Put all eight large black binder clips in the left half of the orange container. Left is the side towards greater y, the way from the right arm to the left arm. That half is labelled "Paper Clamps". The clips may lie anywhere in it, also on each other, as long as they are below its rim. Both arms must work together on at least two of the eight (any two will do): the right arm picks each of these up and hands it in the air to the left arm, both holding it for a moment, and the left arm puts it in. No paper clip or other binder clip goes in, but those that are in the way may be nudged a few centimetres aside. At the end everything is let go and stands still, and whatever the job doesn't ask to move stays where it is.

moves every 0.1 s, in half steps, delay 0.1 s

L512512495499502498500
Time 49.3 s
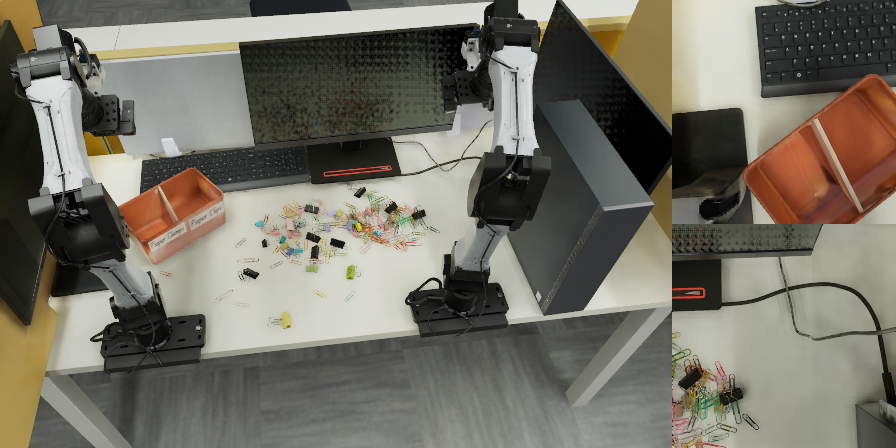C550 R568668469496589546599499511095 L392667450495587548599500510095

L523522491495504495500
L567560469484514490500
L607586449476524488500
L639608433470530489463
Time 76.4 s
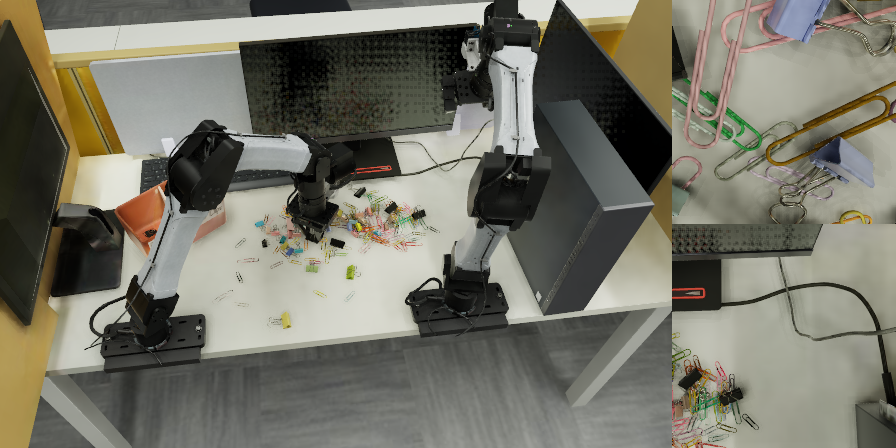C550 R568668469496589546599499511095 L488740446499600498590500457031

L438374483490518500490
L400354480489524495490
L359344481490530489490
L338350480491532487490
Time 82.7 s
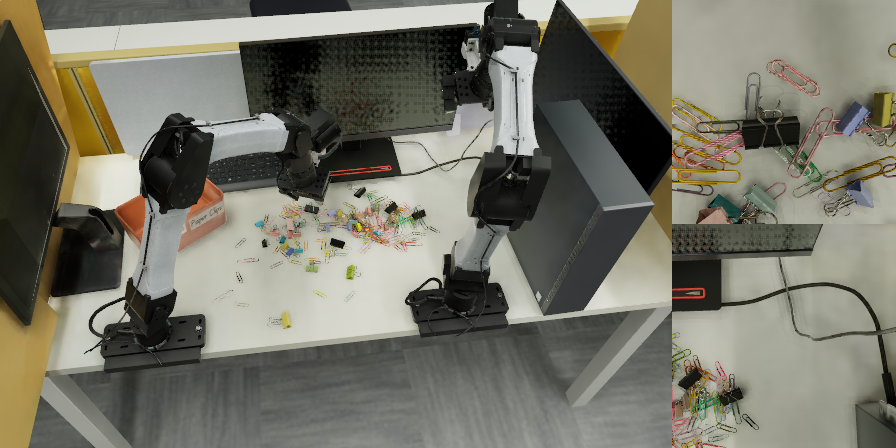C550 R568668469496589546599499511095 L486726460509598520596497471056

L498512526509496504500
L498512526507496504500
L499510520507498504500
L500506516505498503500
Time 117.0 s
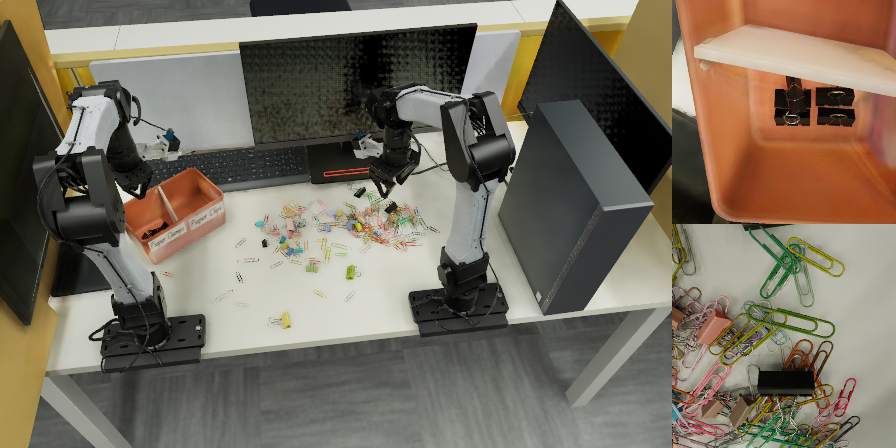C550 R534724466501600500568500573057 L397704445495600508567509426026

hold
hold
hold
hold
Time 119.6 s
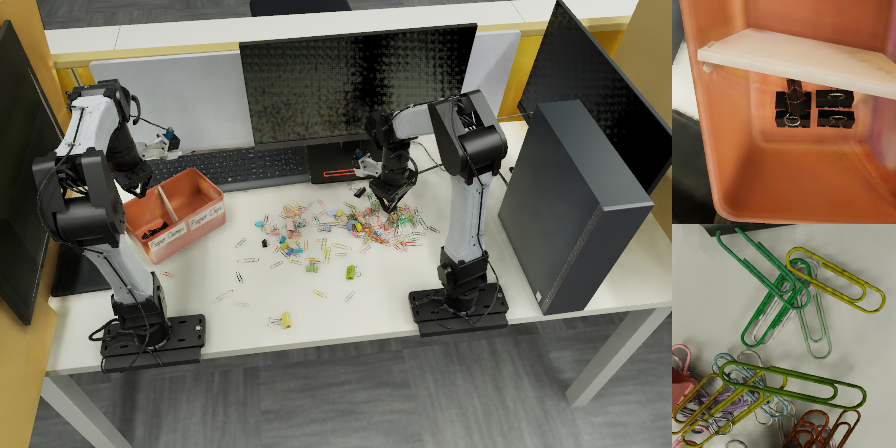C550 R534739466501600500569499572031 L397704445495600509567510426026

R500502500500500500490
R500502500500500500490
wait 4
R504490491494500499490 L510496502504510501500
R509480480491502496490 L521492505508522502500
R500444475487512501490 L561476504521550505500
R492408471486520505490 L597460500533574508500
R457376475486552523490 L627446493543592508500
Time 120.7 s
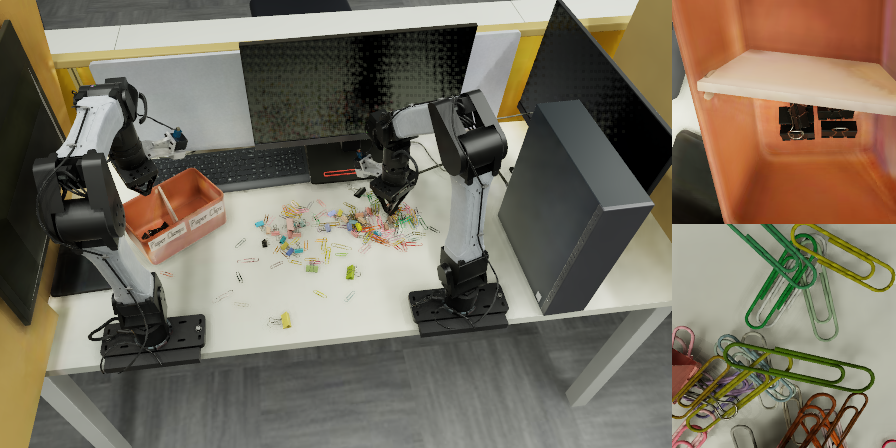C550 R535738465502600496571501571031 L402702447495599515555515418026

R424358476488578540490 L635442493545598509500
R398364463475600554490 L637448496546600507506
R386376454463608559490 L638452500548598507506
R377386446447608559490 L640450500552598508500
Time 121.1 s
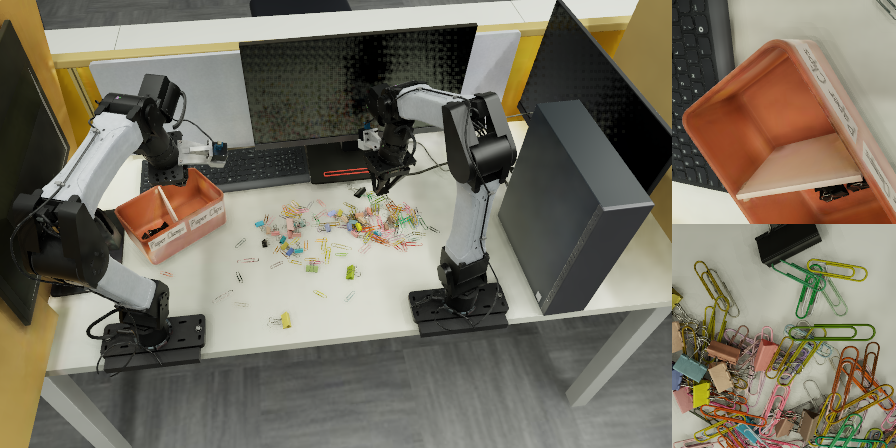C550 R527723465487599496587514547031 L423693445504593536513535407028

R375384446439604559490 L646444502556598505500
R377378448429598555490 L647438504561598504500
R376372450421592553490 L647436504562596500500
R378368450412584549490 L644440501562592498500
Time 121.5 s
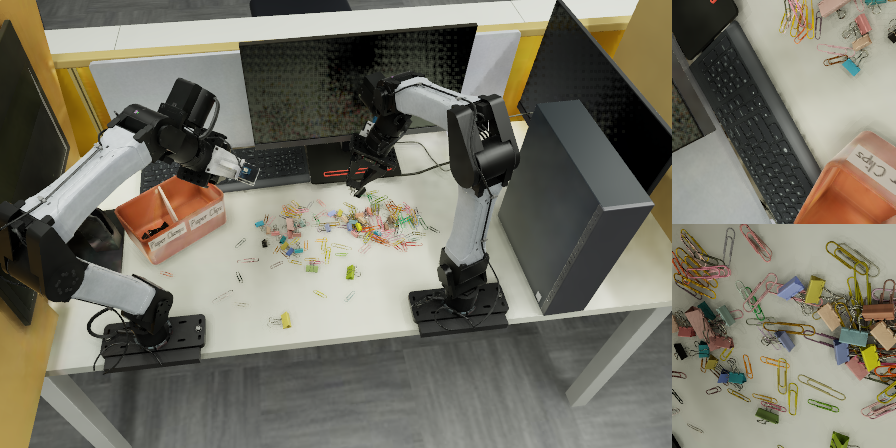C550 R509709458454588485588544484031 L449684443529581551460559430031

R381366449405576545490 L641440497561588496500
R384368452400564540490 L612456496547568495500
R386372454399552536490 L585468496534552494500
R402390462413536529490 L548486499519528496500
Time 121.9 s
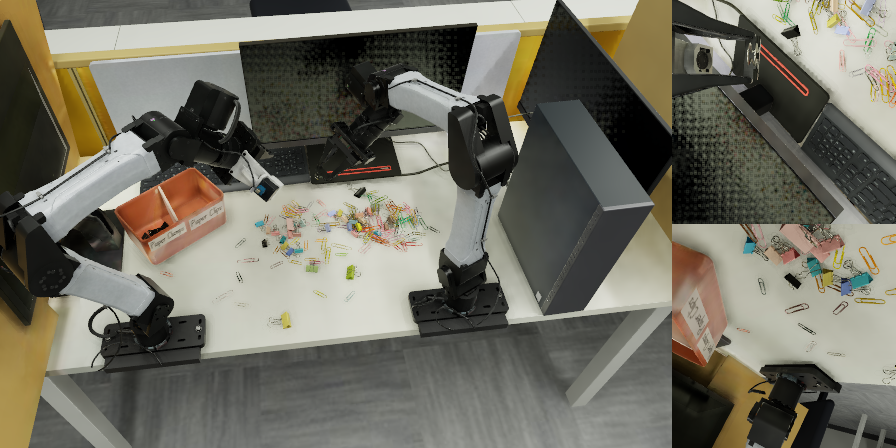C550 R492695452432568473565539434031 L469676441552568552438572468031

R418410466425524521490 L525496500511514496500
R446434477455510516490 L512500501505506497500
R464450485478502513490 L506502499
R480460491493498511490 L506504501
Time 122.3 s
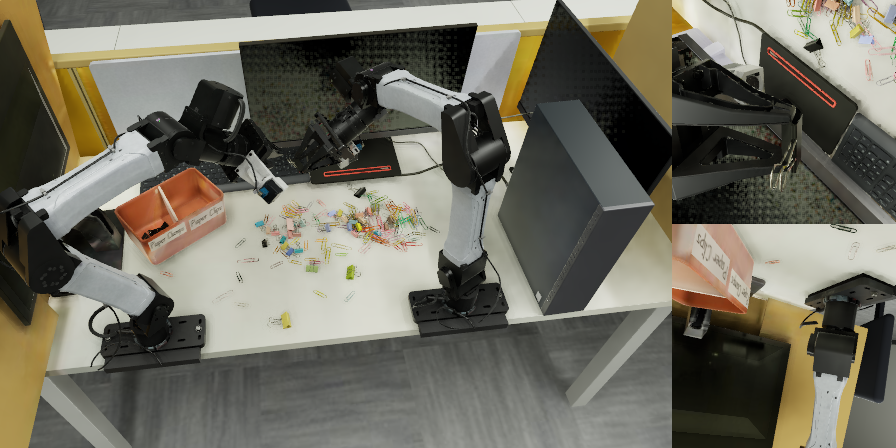C550 R482687448423552463552518416031 L473675441557565551436573477031

R485466492500496510490 L504504501
R488466491502496511490 L504504501
R488468491502496511490 L504504501
R488468491502496511490 L504502501
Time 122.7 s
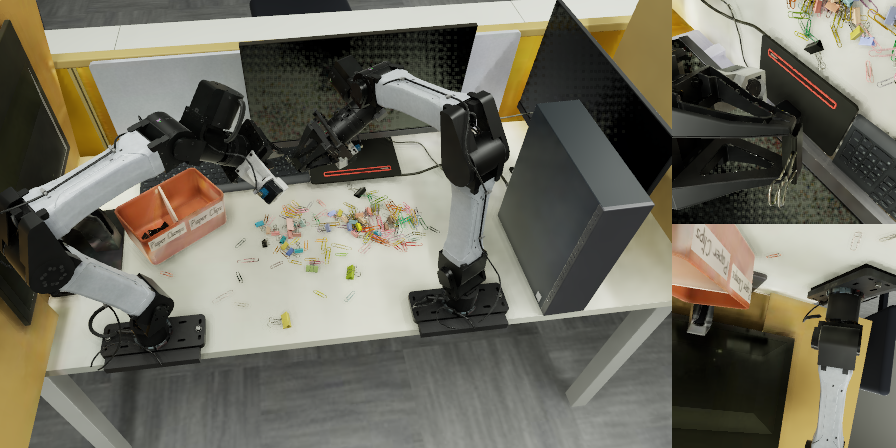C550 R481687448422551463551516415031 L473675441557565550436574477031

R488468489502494511490
R490470491502494509490
R495476495502496507490
R499488496
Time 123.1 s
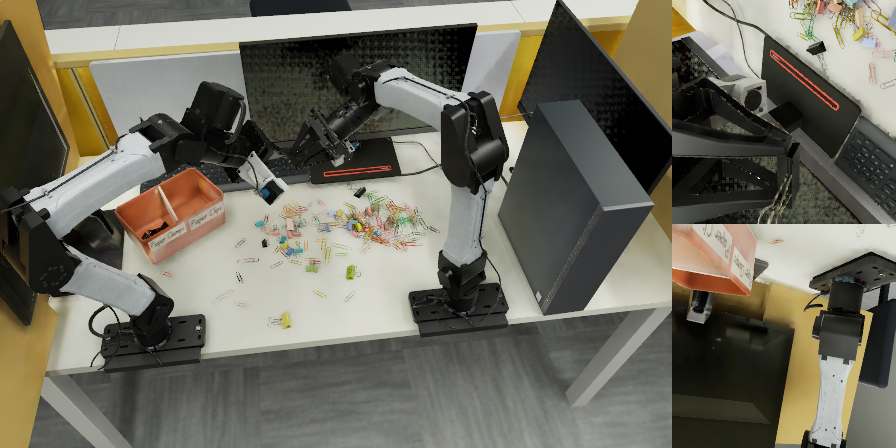C550 R480683448421549462551518416031 L473676441558564550437574477031

R503500495
R503502495
R503502497
R503502497
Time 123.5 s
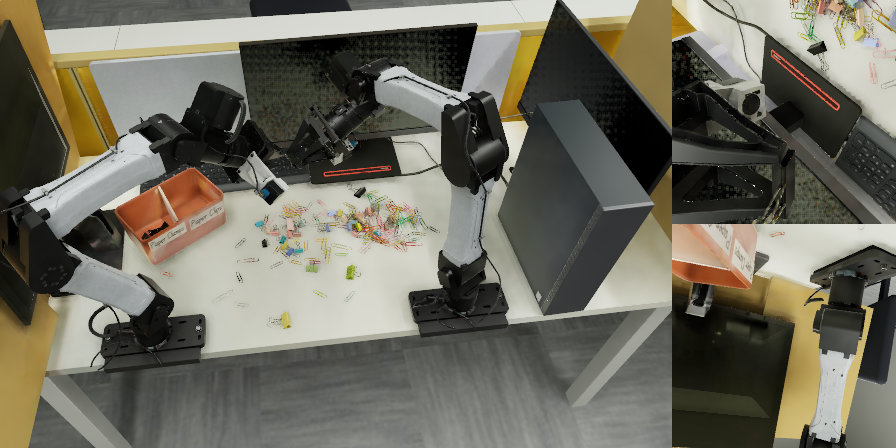C550 R479682447421548462552518416031 L473676441558564551437574478031

hold
hold
hold
L501498504502500500500
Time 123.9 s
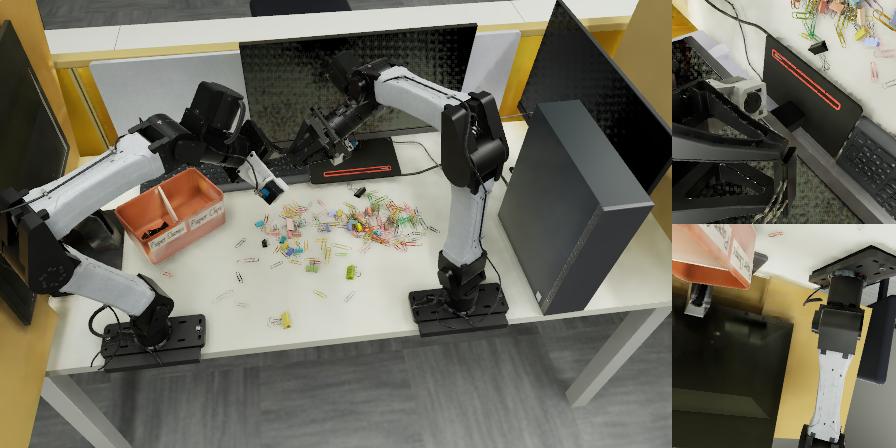C550 R479682447421548461552518417031 L473675441558564551437575478031

L502496511
L510502519502500499500
L521508525503500497500
L527518531
L529526534
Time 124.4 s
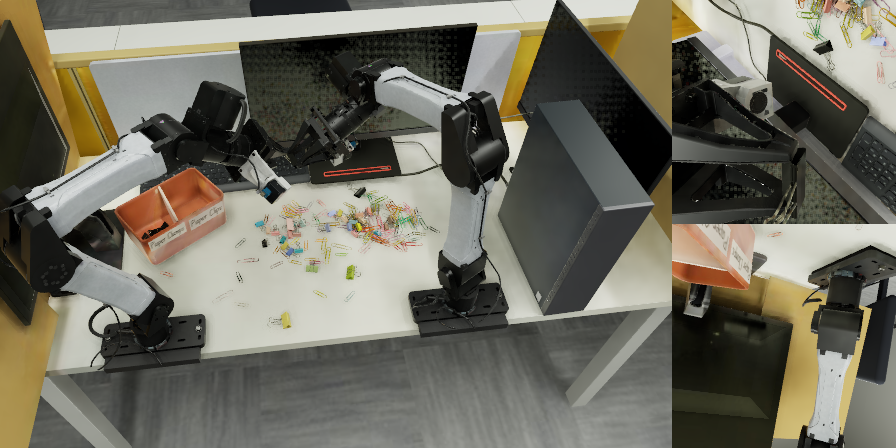C550 R480683447421548461552518417031 L475676442559563551437575479031

L529530532
L531528532
L528526527
L525526524500498500500
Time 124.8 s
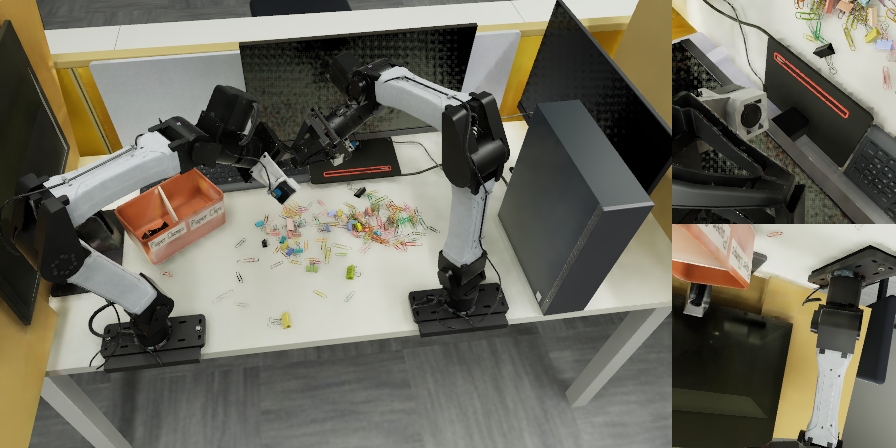C550 R480683447421548461552518417031 L479681446558563551437575479031

L516520518
L511514513
L506510508
L505506505
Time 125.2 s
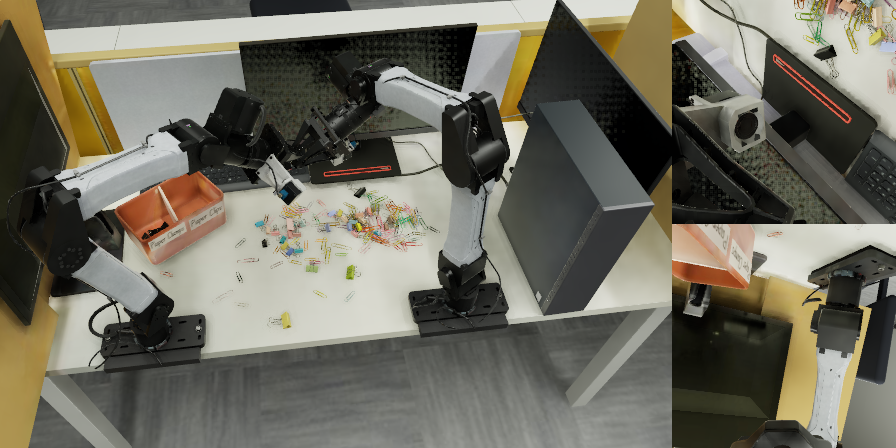C550 R480683447421548461552518417031 L481683448559563551437575479031

L503506505
L503506505
L501506506
L501506506
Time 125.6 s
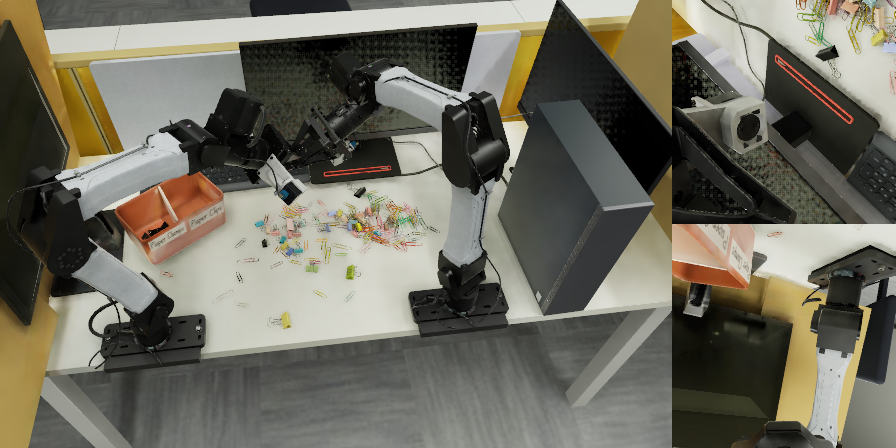C550 R480683447421548461552518417031 L481683448559563551437575479031

L501506504498498501475
L500504502498498501475
L500502502500498502488
L500500502500498500494
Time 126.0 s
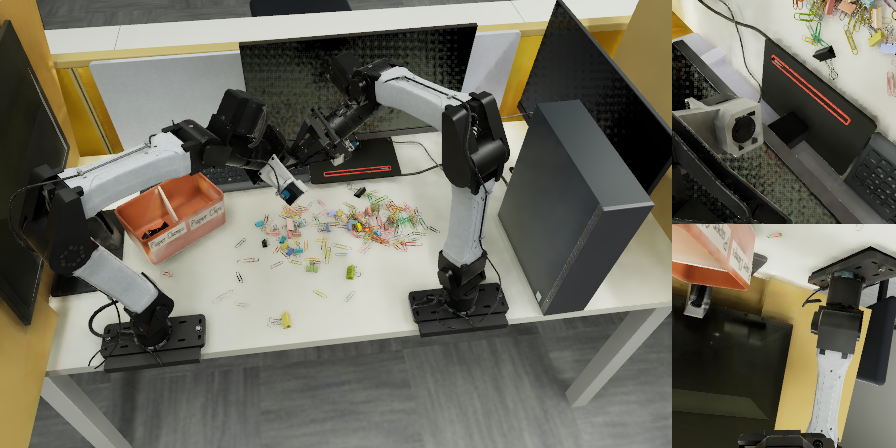C550 R480683447421548462552518417031 L481684449558564551437575478013

L500500502500500500494
L500498500500500500494
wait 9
R500498500500500500515
R500498500500500500515
R500498500500500500512
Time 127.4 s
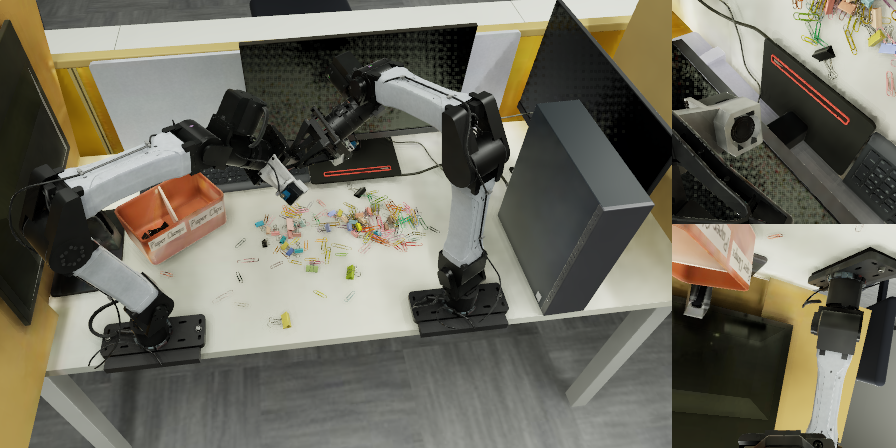C550 R480683447421548462552518417039 L481685449558564551437575478013

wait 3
R503500497 L500498500
R506500493498498500500 L500498498
R525496500500496498500 L493502494498500501490
R544490506505494497500 L488504489493498502490
R581492521531496491500 L460504478484488506490
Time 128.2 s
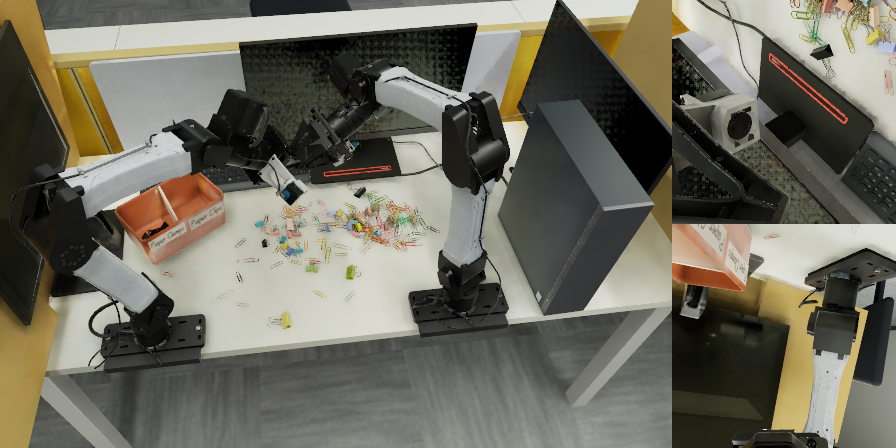C550 R481683446422549461553519417045 L481685449557564551437574477013

R613500535555498486500 L434502468476476507490
R653520532581494472500 L397512465461452507490
R677534524598488460500 L367528470447430508490
R690548513598478443500 L350546474437414507490
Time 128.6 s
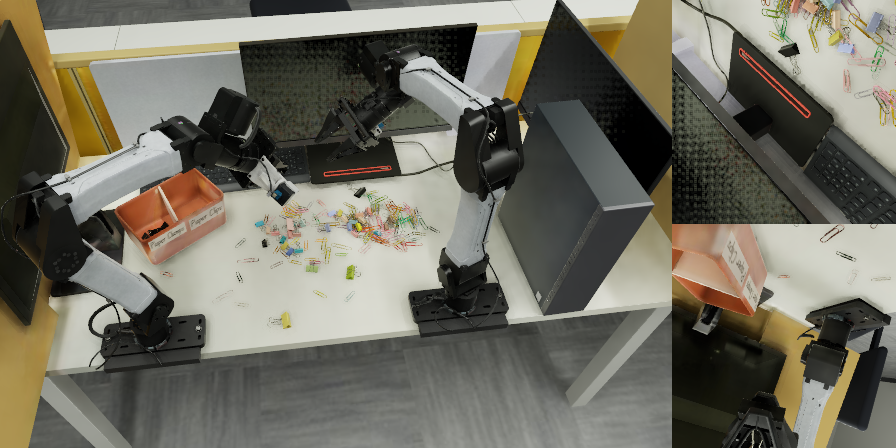C550 R497680451424561477554538425045 L472685445550572549438569462013

R695556512592470432500 L346558472430408508490
R696556516579462420500 L349558468431408504490
R700556517568456411500 L354552467432408502490
R700552515553450406500 L358552468434406499490
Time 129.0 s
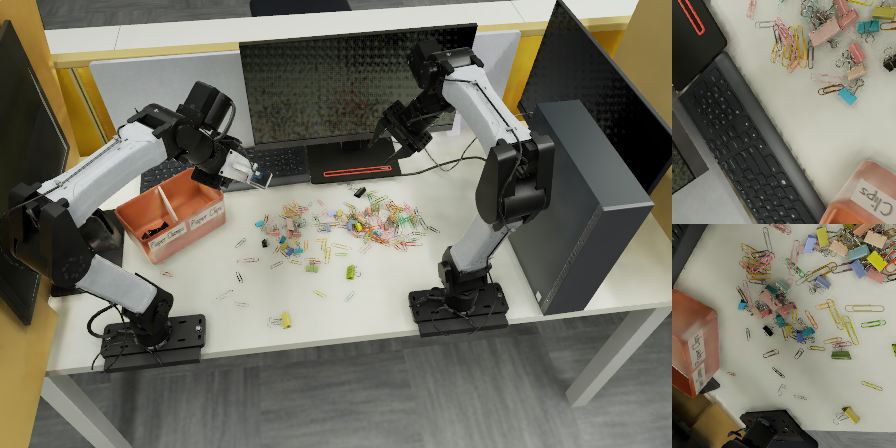C550 R525684453446584506572549451045 L449691445526587543465550421013

R701548511540446403500 L362554465433408496490
R687542510522450407500 L367556464434406492490
R673538508511454412500 L371552465435406489490
R629530504501466434500 L375554474442406486490
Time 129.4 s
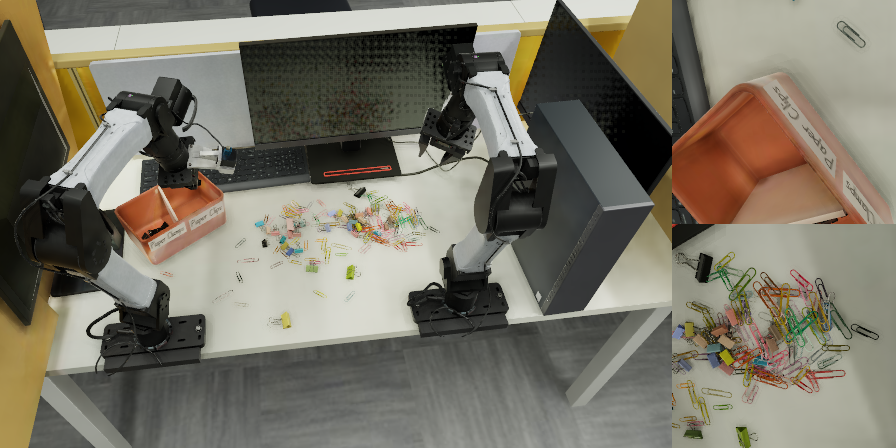C550 R553690455482597519595522476045 L425698444509596525512524404013

R592522501496478456500 L379558483446408485490
R553514502496488474500 L398584490456420485490
R530512503495496486500 L418606497466432486490
R518512502496500491500 L460620495480458489490
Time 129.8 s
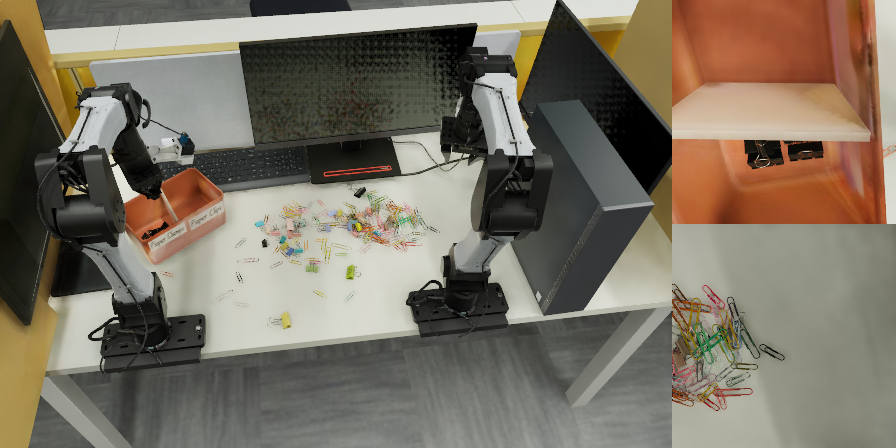C550 R564692455499598518599503487045 L403708445506600505557500418013

R514512501496502493500 L489628493490476491490
R514512503496502493500 L511616488494490492490
R514512503495502495500 L517604490496496493490
R514512503495502495500 L520582486496498493490
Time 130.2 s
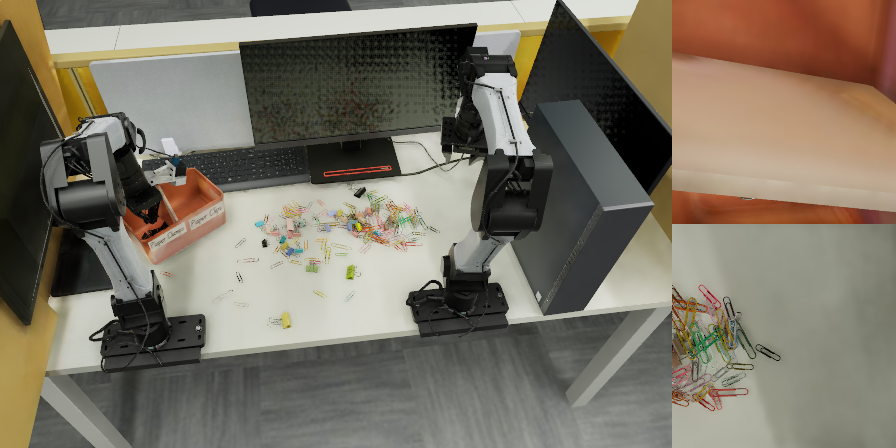C550 R565692455500598518599503487045 L399726444509600498568493427013

R514512503495502495500 L521566480493500494490
R512510503495502495500 L518542477491500494490
R510506502 L516528477491498494490
R506502501 L512520476491498494490
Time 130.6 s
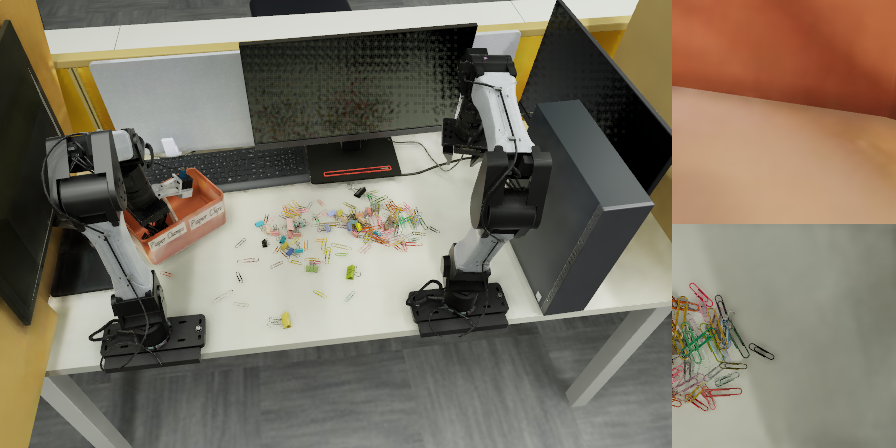C550 R566693456502599516599501487045 L401734443509600498567492427013

L513516472489498493490
L513516472489500493490
L513514470489500493490
L513514470489500493514
L513514470487500493514
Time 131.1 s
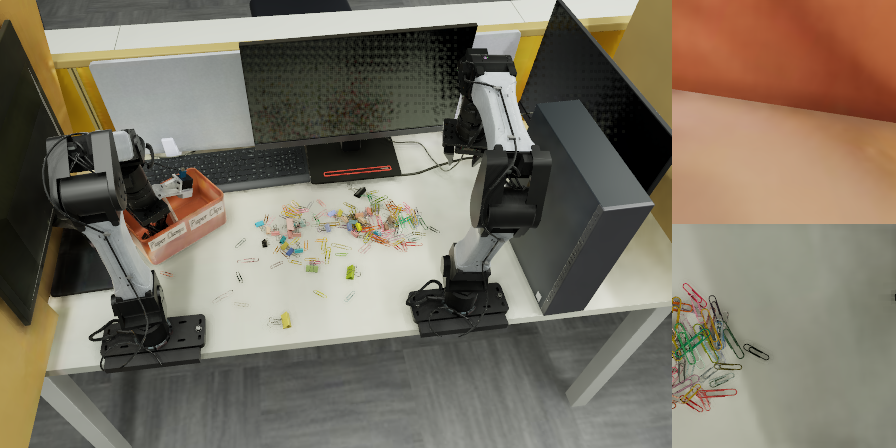C550 R567693456503599516599499486045 L401735444509600498568493427014

L512512476489500493512
L509506481493500494500
L506504485495500497500
L502500490
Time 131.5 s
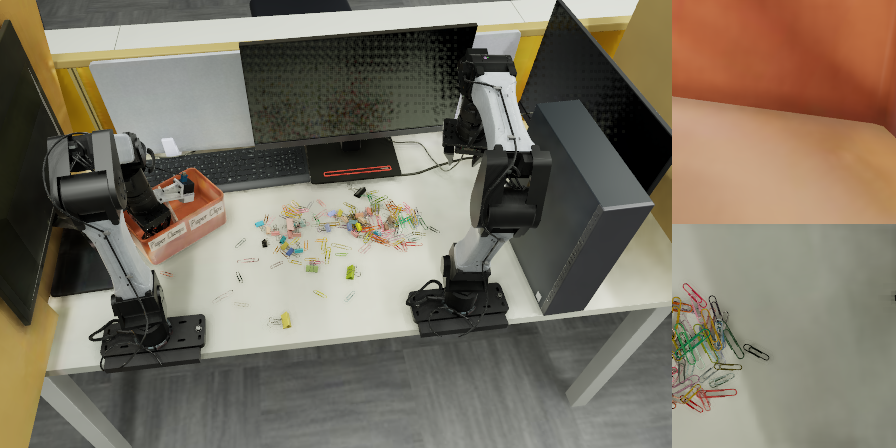C550 R567693456503599516599499486045 L402737441511599495568488427026

L501498496
hold
hold
hold
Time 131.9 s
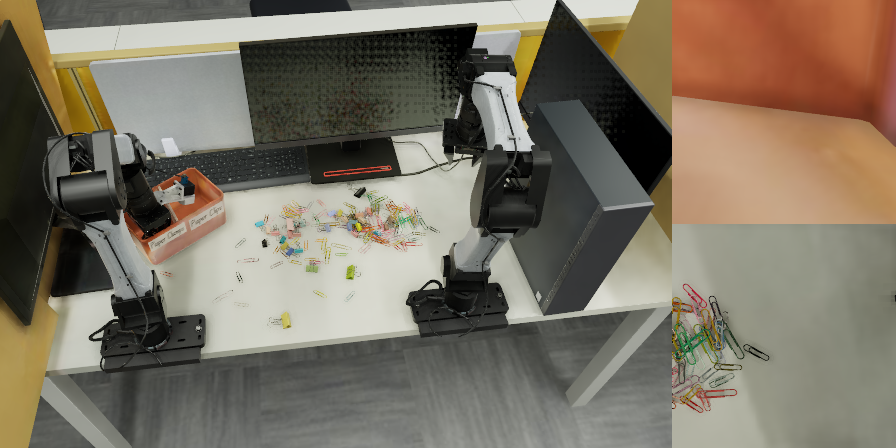C550 R567693456503599516599499486045 L402737440512599493567487427026

hold
R485508521510490502500 L500484490494500499500
R472516541518478504500 L503470478490500498500
R422546568525446506500 L502428476488500497500
R378566588533418508500 L500388484490500498500
R341586596535396510512 L495360497
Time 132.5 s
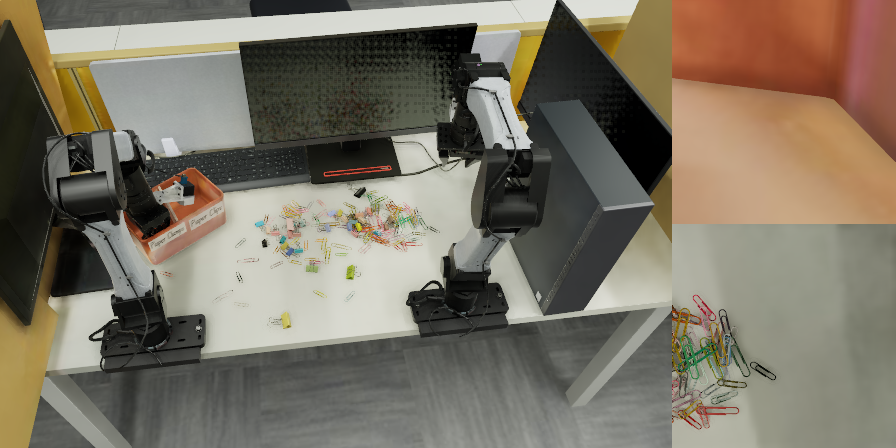C550 R564697459501598519600500494045 L403735437513598488567482428026

R330594599536388511512 L493352496498500500500
R332594593534388512507 L493374494500500500500
R332590585532390514500 L493394496500500500500
R360564569526410512500 L494430499502502500500
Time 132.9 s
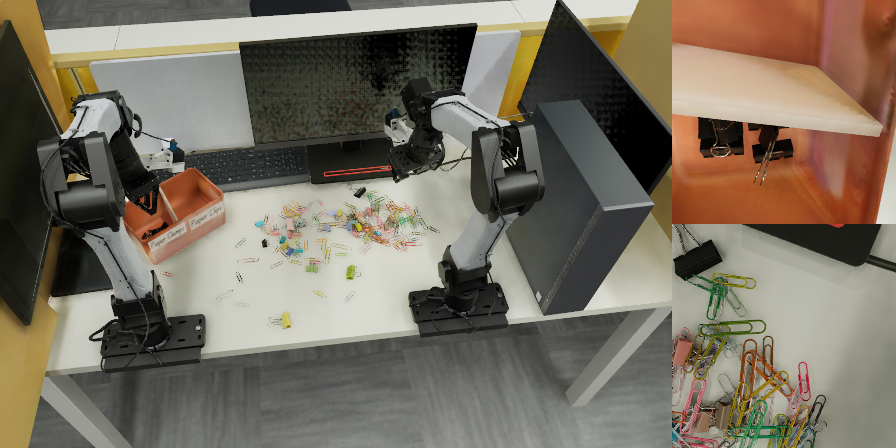C550 R538718470484596523585501553057 L401711441513599491568485428026

R383542550520426511500 L493458504504502501500
R427514532514456510500 L496482501
R454494520508476508500 L496490501
R469482517508488508500 L495490505
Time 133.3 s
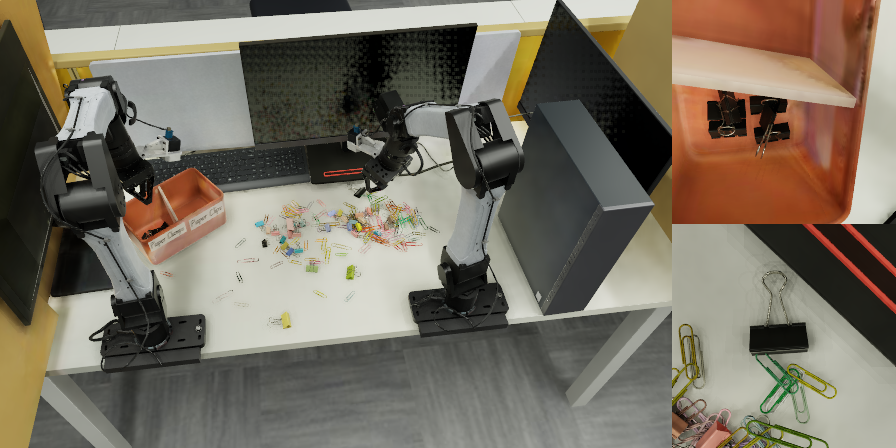C550 R525728475475595520563500578057 L401705441513599492567485428026

R474482514506492508500 L495492505
R477486511504494507500 L494492507
R477486509502496507500 L494492507
R477486509502496507500 L494492507
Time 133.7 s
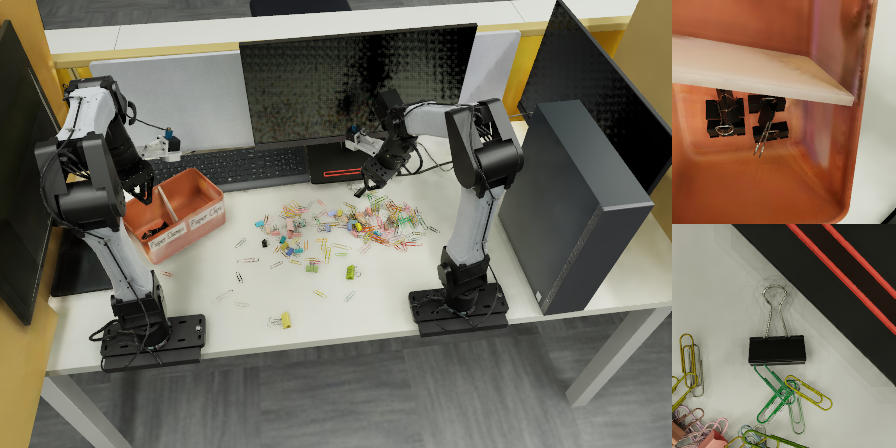C550 R524727476474594521561499579057 L401705441513599491567485428026

R478486507502496507500 L497494503
R482490506502496507500
R489496504
R496498501
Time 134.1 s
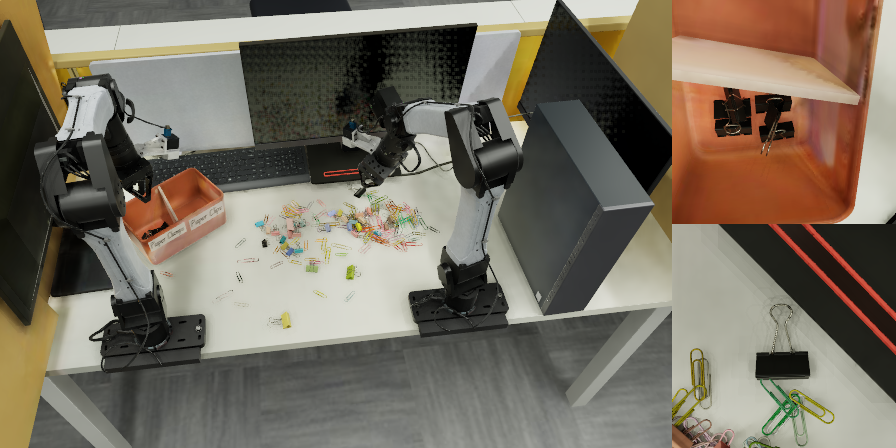C550 R522726477471593522560499580057 L401704442512599493567486427026

hold
hold
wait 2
R493510511504498501500
R487522520506496501500
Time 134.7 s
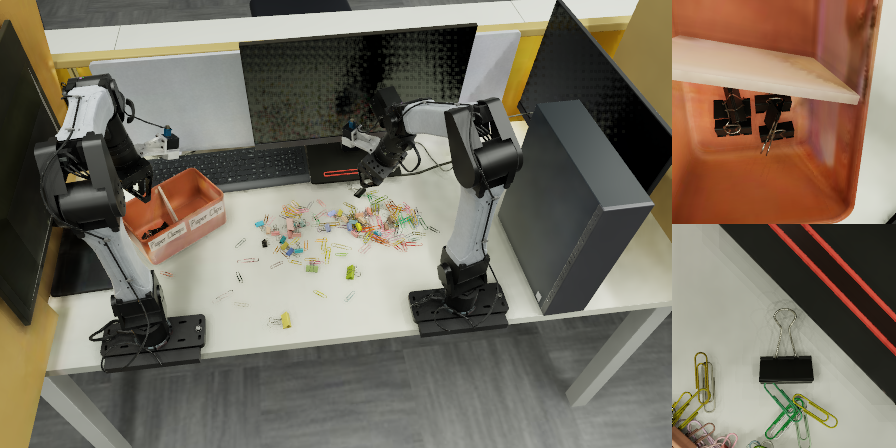C550 R521726477470593522560500580057 L401704442512599493567486427026

R480542522506498501500
R479558520
R483560510
R491560502499502498500
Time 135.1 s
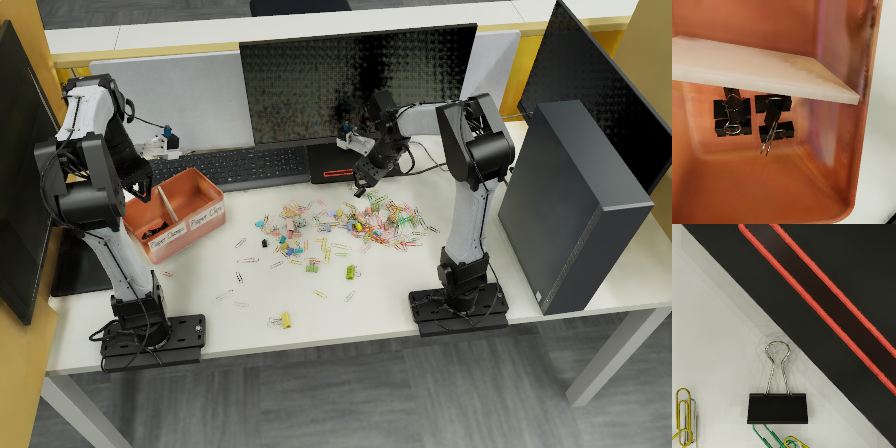C550 R518731481469592524558498582057 L401704442512599493567487427026

R497548497
R499538498497504497500
R503534497
R505536495497504497500
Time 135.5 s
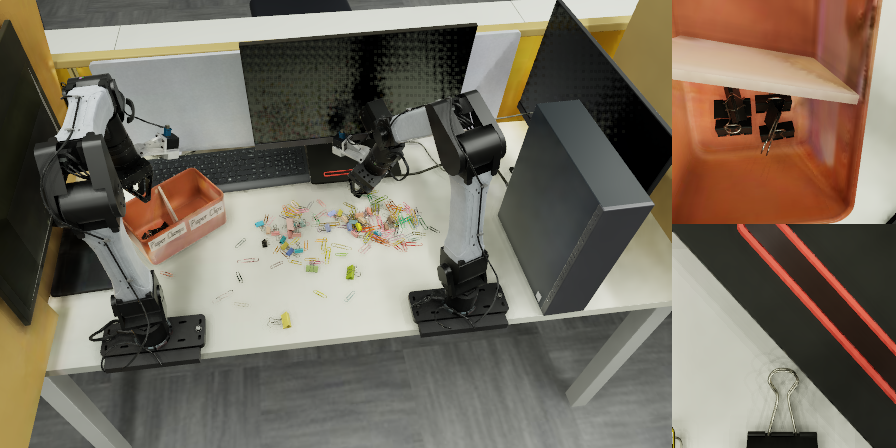C550 R516737482469592523557499582057 L401704442512599493567487427026

R506536493495504497500
R504536491495504497500
R507530487495504497500
R509528490495504495500
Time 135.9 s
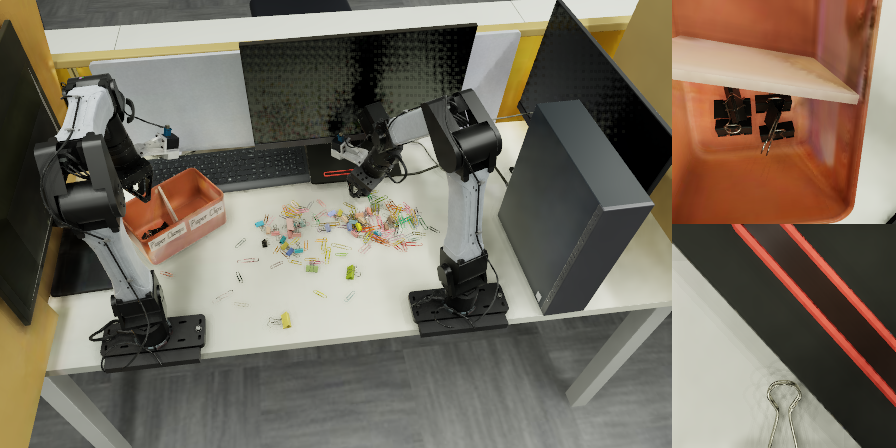C550 R515740482469592522557499582057 L401704442512599493567487427026

R510522492497504495500
R510518492497504497500
R510514492497504497500
R510514492497504497500
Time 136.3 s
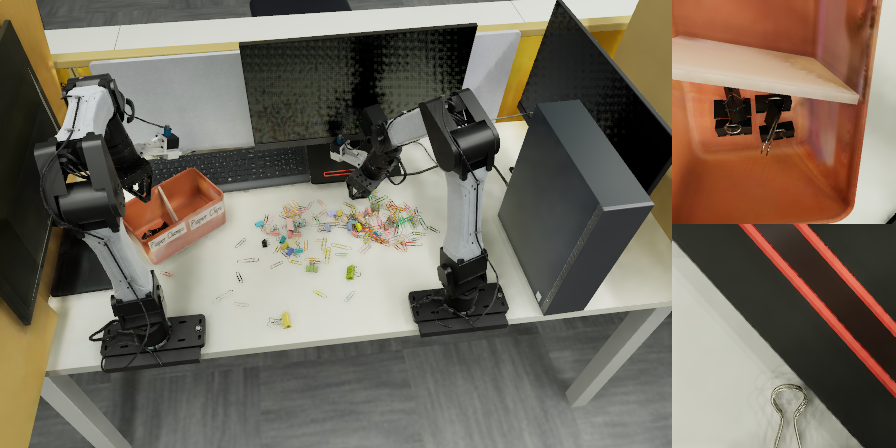C550 R515741482469593522556500583057 L401704442512599493567487427026

R510514492497504497500
R510512492497504495500
R507508496
R507504498
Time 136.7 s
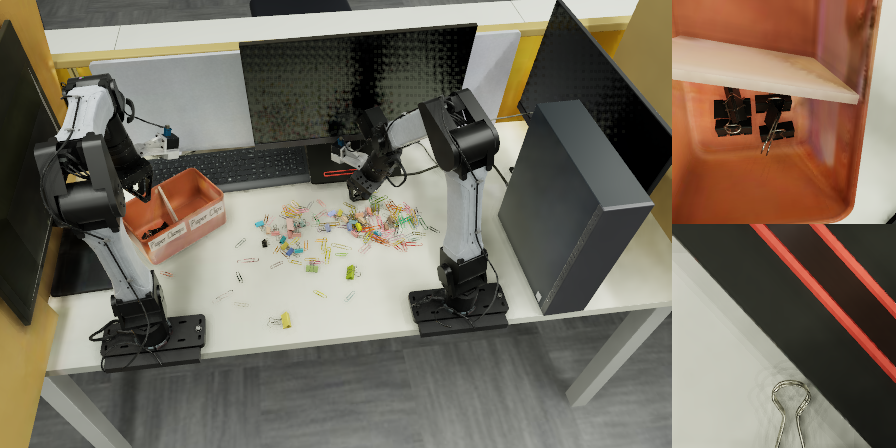C550 R515742481469593521557500582057 L401704442512599493567487427026

R505504497
R505502495
R506500493
R506500493499500498463
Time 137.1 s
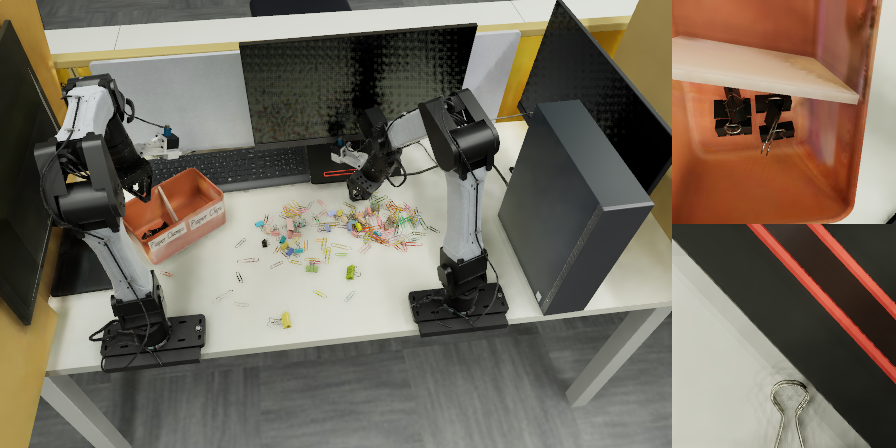C550 R515742481469593521558500582057 L401704442512599493567487427026

R505500495499500498463
R507498496500500498479
R507498498500500498490
R507500496500500498490
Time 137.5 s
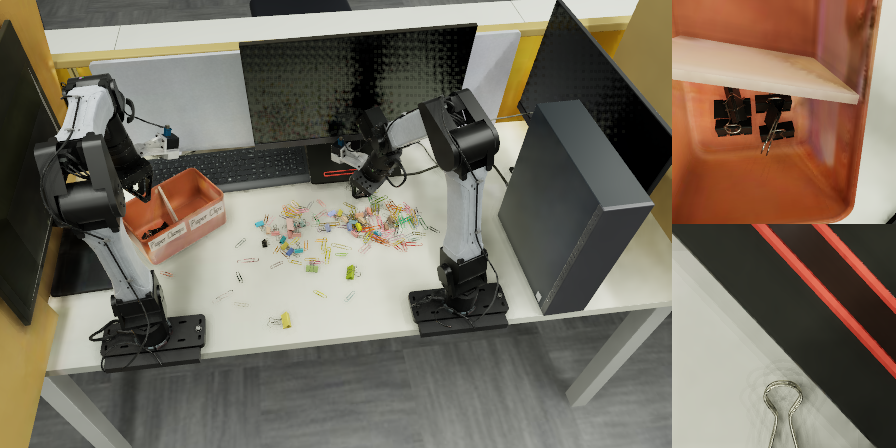C550 R515742481469593521558501582031 L401704442512599493567487427026

R507500496500500498490
R507500498
R507500498
R505500495
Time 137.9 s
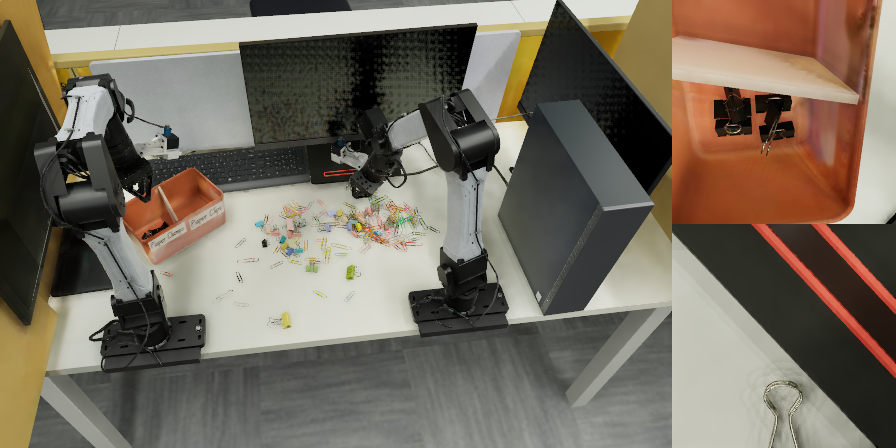C550 R515742481469592522558500582031 L401704442512599493567487427026

R505500495
R503500497
R502498499
hold
R505492489495498497490 L509498506508508502500
R507484479489498495490 L516494512514518503500
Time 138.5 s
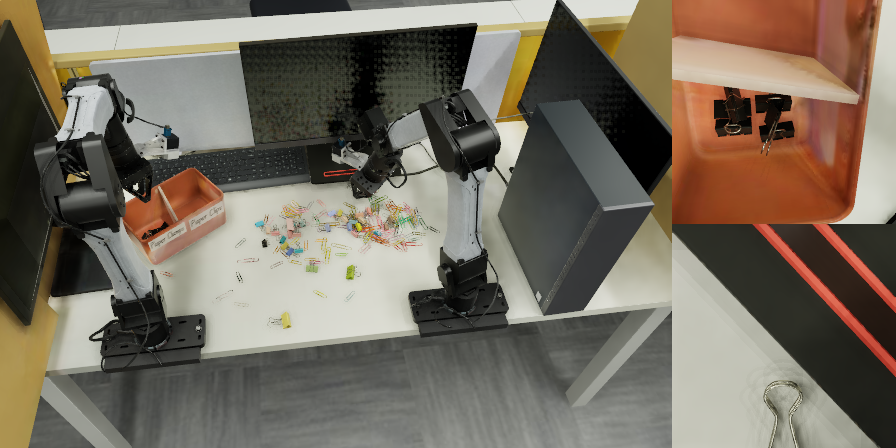C550 R516742481470593522558500581031 L401704442512599493567487427026

R499448469488490499490 L550480516534544506500
R489412467486482505490 L582468520548568507500
R450366459496454526490 L608458520562586509500
R415334453503428546490 L618450524568592508500
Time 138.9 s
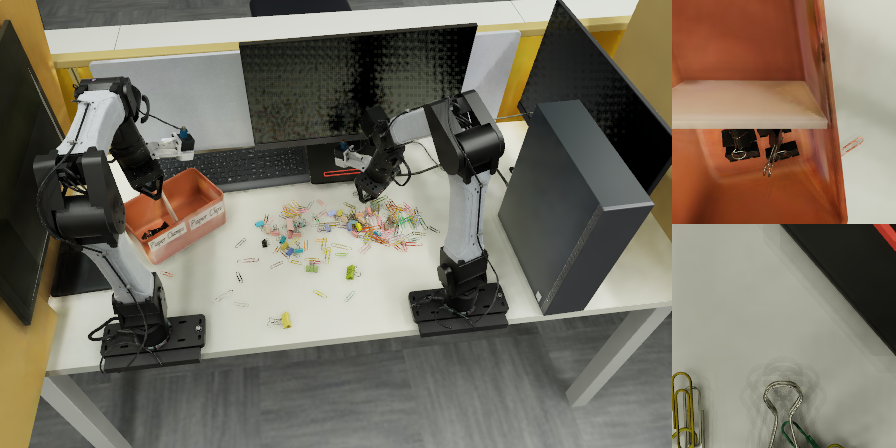C550 R519738475475596513555503583031 L410700442509599506549500413026

R389330432507408563490 L619450526570592508506
R376338415508394572490 L622450531570592507506
R375346404511392577490 L626448534573590505500
R377344403513394581490 L629442537575590504500
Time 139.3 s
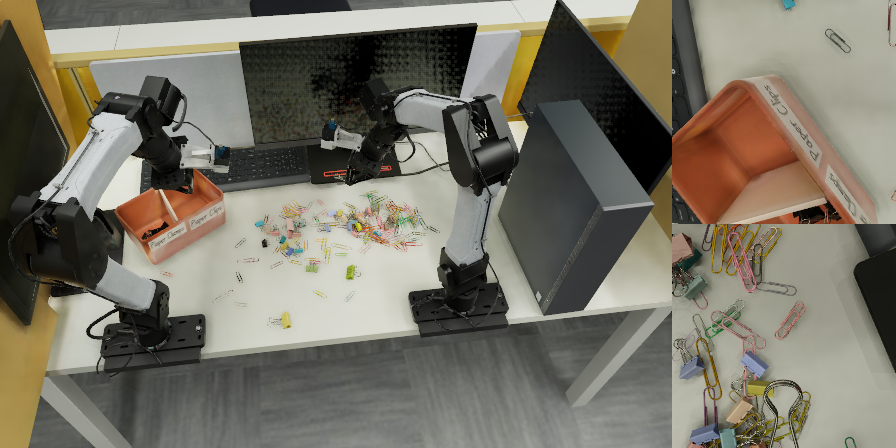C550 R507716468451587501517508598031 L430692440516593532501532405031

R379338403516400586490 L635436536580588501500
R381332406519406591490 L640430535583588497500
R392344417519420585490 L643426530584586493500
R407364426516432578490 L644422526585584489500
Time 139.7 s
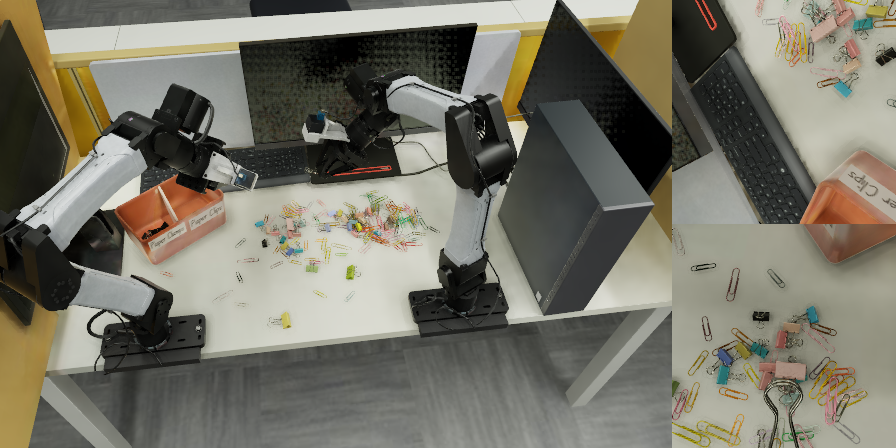C550 R491698455430568479469498595031 L450685440536580549459560431031

R434402451509454558490 L631430521577574486500
R454434470503470540490 L620438514568566483500
R468456486498484526490 L586454510546544486500
R475464492497490520490 L560468508529528489500
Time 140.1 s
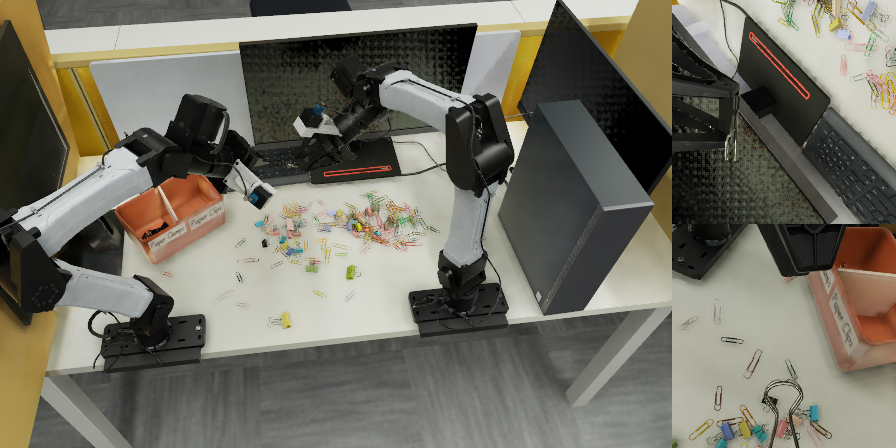C550 R483687448424555467451484586031 L467680440557563553443576470031

R479466495498492518490 L537476509519516490500
R479466495498492518490 L526486510513510491500
R478466497498492518490 L522488509508506492500
R478466497496492518490 L520488509508506492500
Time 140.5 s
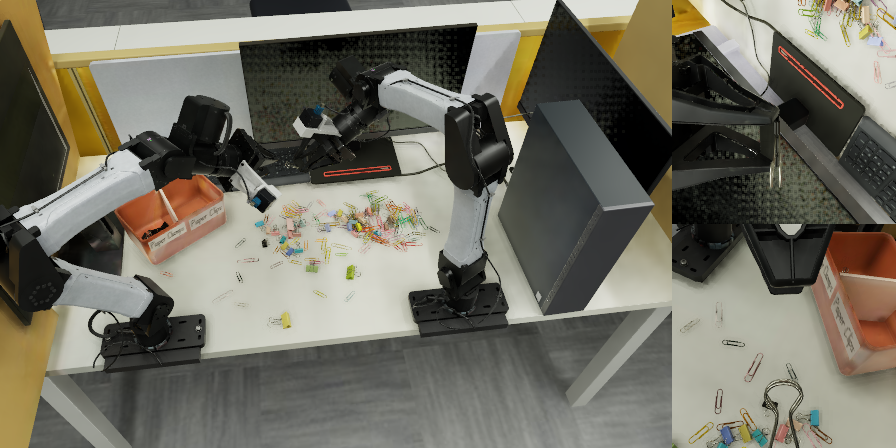C550 R482687448423554466450483585031 L470678440561558553442579480031

R482470496496494516490 L520486509508506492500
R489480495497496512490 L520486509506506491500
R493488496498496508490 L517488508506504493500
R496494499 L513492505503502495500
